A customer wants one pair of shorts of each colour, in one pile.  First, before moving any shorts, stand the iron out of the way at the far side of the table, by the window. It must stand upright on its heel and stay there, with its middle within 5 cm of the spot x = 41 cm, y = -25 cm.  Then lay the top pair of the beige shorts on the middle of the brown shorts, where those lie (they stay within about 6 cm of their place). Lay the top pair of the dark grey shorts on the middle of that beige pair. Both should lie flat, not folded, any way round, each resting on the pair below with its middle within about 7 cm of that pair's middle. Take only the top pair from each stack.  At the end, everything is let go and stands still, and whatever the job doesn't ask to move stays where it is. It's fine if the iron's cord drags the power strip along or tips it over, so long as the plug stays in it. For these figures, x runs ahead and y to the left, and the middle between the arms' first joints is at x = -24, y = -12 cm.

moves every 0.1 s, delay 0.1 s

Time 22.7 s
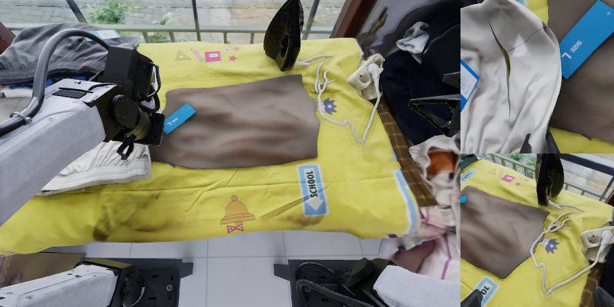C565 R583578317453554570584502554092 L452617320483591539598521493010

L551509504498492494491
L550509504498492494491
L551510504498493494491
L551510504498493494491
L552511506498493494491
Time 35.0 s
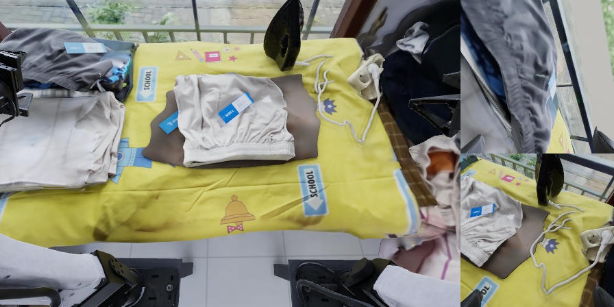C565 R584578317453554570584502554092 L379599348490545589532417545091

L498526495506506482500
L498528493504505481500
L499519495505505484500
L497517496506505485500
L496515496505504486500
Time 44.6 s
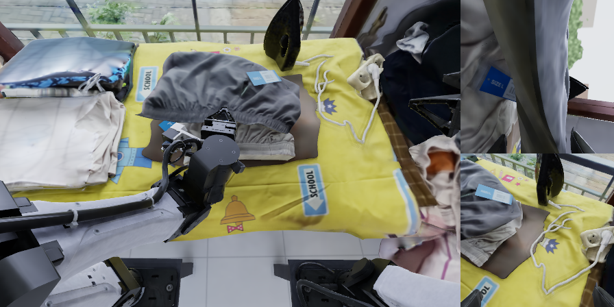C565 R584578317453554570584502554092 L498612324511528595505404527052

L511517498502490499490
L505515500502491498490
L500511501502492499490
L498511502502493499490
L499506501502494499490
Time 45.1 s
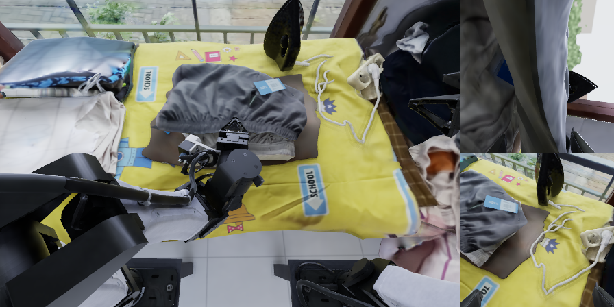C565 R584578317453554570584502554092 L502619323508527596503404527052

L498505500501494500490
L498503500501495500490
L498503500501495500490
L498503500501495501490
L498503500501495501490
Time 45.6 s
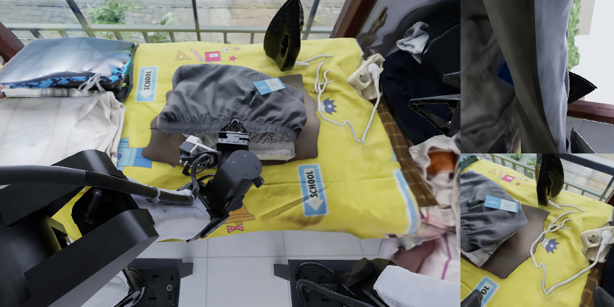C565 R584578317453554570584502554092 L502619323507527596503404527052

L498501501501496500490
L498499501501497499490
hold
hold
hold
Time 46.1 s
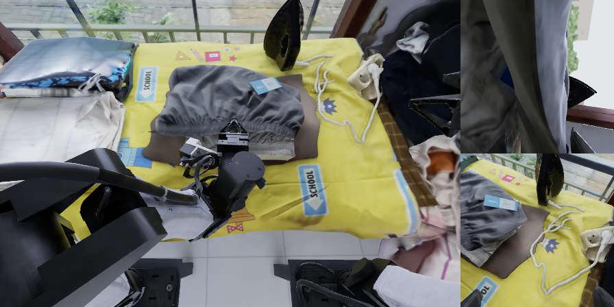C565 R584578317453554570584502554092 L501620324503526597502403526052

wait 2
L501499500
L501497500
L501495500500500500514
L501493499
L500491493500500500522
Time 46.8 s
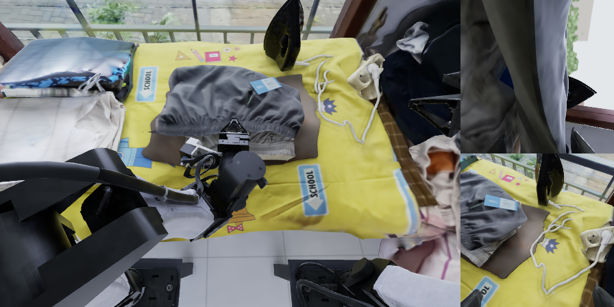C565 R584578317453554570584502554092 L501619324503526597502403526064

L499491487500501500511
L498490477501501499507
L495494469
L487494464497502503500
L481491465495503505500
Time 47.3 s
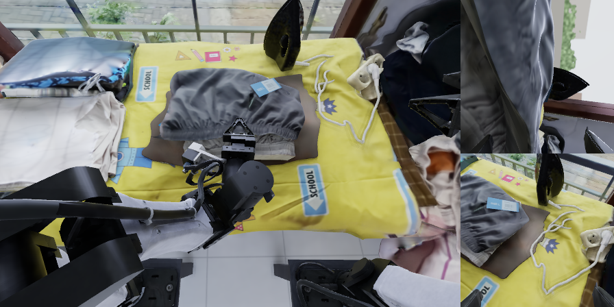C565 R584578317453554570584502554092 L503615316505526596504403526076

L476478468494507506500
L475472470492511508500
L478472474492512507500
L485477478492514507500
L495490486494511505500
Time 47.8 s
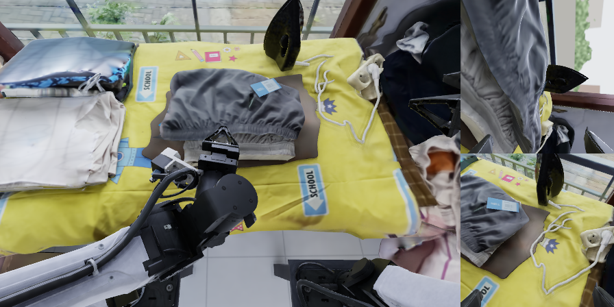C565 R584578317453554570584502554092 L493603304510536593517407534076

L502495494496508502500
L503503497497506502500
L501507497497504503500
L500506498498504502500
L499505498498503502500
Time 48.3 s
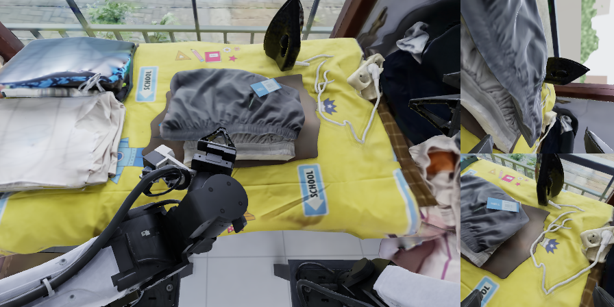C565 R584578317453554570584502554092 L494601303515537592519408534076

L499505498498503502500
L498505499
L498505500
L497505499
L497504499
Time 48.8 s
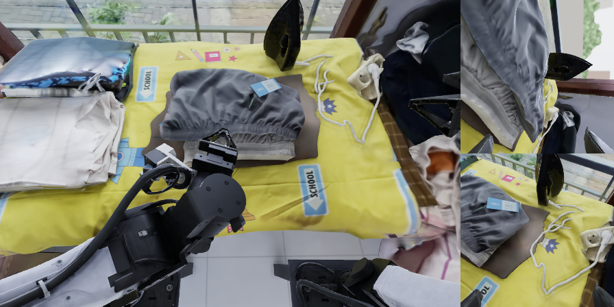C565 R584578317453554570584502554092 L494601302517538591521408535076

L497504499
L497504500
L498504500
L499502500
hold
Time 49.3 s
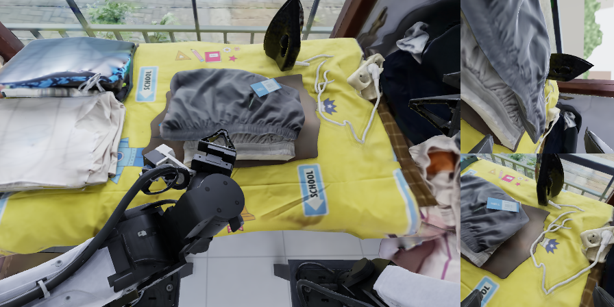C565 R584578317453554570584502554092 L494602302517539591521409535076

hold
hold
hold
hold
hold
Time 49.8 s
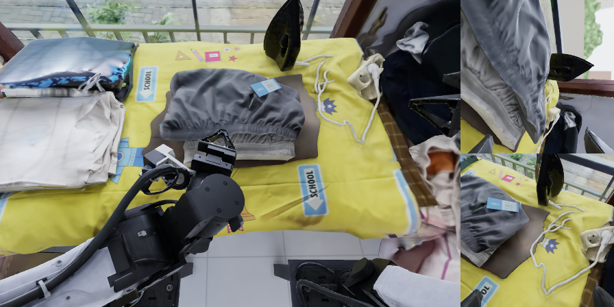C565 R584578317453554570584502554092 L494602302517539591521409535076

hold
hold
hold
hold
hold
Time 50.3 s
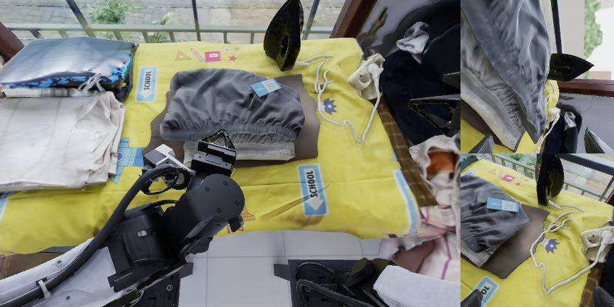C565 R584578317453554570584502554092 L494602302517539591521409535076

hold
hold
hold
hold
hold
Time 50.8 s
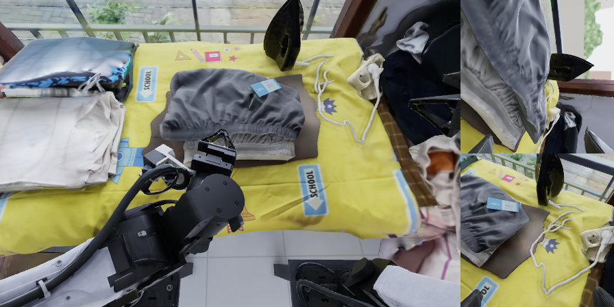C565 R584578317453554570584502554092 L494602302517539591521409535076

done
